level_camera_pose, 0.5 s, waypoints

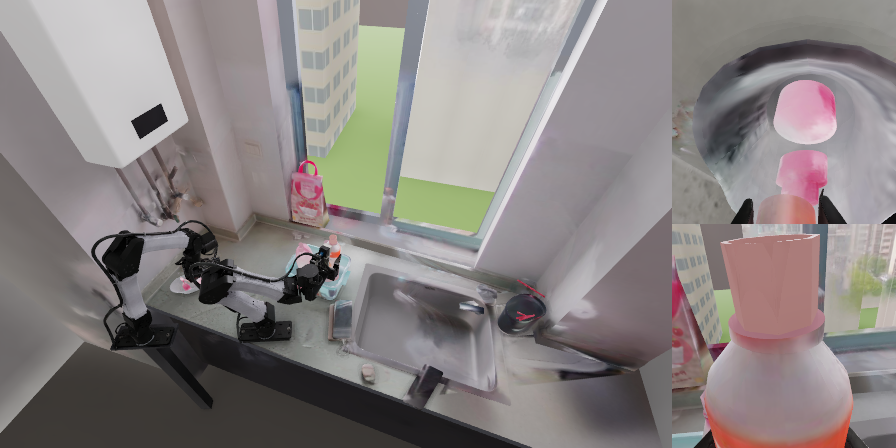R -17 907 771, 42 1 91, 90 4 -42, 58. L -631 1102 809, -34 94 -1, 47 16 -87, 32. Camera 1165, 0 70 72, 100 0 0
R496727443542501591590504458058 L342775452466594499547516413032

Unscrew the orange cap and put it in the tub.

R493751444541506591590512458018 L342780451465594494547512413047
